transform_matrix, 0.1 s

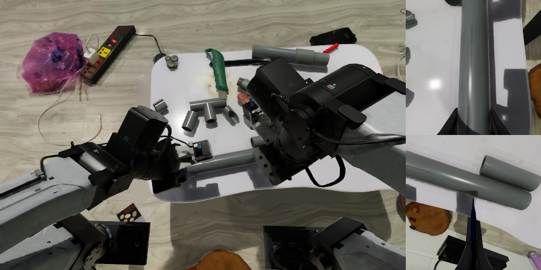R 154 -136 99, -5 -3 -100, 51 -86 0, 7. L 163 44 22, 13 -56 -82, -97 -22 0, 35. Camera 53 -3 556, 34 3 -94, 3 -100 -2
right matrix: 0.860 0.508 -0.053 0.154 0.507 -0.861 -0.031 -0.136 -0.061 -0.001 -0.998 0.099; gripper: 0.007
left matrix: 0.183 -0.975 0.128 0.163 -0.799 -0.223 -0.558 0.044 0.573 0.000 -0.820 0.022; gripper: 0.035

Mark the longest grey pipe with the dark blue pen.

right matrix: 0.860 0.508 -0.049 0.158 0.508 -0.861 -0.023 -0.135 -0.054 -0.005 -0.999 0.094; gripper: 0.000
left matrix: 0.182 -0.975 0.128 0.163 -0.799 -0.223 -0.559 0.044 0.573 -0.001 -0.819 0.022; gripper: 0.000
